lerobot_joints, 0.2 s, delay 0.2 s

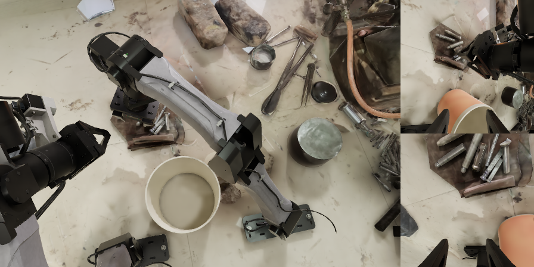R joints 42 132 142 -91 -12 64, 323 125 177, -4 25 -97, -38 -90 -22, 46. L joints 10 65 90 -86 26 -18, 226 179 320, 50 -34 -80, 23 -84 50, 45. Camera 41 11 787, 33 -7 -94, -20 -98 0
{"right_j1.pos": 41.5, "right_j2.pos": 131.9, "right_j3.pos": 141.6, "right_j4.pos": -91.2, "right_j5.pos": -12.0, "right_j6.pos": 63.8, "right_grip.pos": 50, "left_j1.pos": 9.9, "left_j2.pos": 64.7, "left_j3.pos": 90.4, "left_j4.pos": -86.0, "left_j5.pos": 25.6, "left_j6.pos": -18.1, "left_grip.pos": 49}

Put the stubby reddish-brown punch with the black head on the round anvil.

{"right_j1.pos": 40.8, "right_j2.pos": 142.1, "right_j3.pos": 146.7, "right_j4.pos": -87.9, "right_j5.pos": 0.2, "right_j6.pos": 58.2, "right_grip.pos": 50, "left_j1.pos": 27.1, "left_j2.pos": 77.2, "left_j3.pos": 101.2, "left_j4.pos": -86.7, "left_j5.pos": 16.3, "left_j6.pos": 21.8, "left_grip.pos": 50}
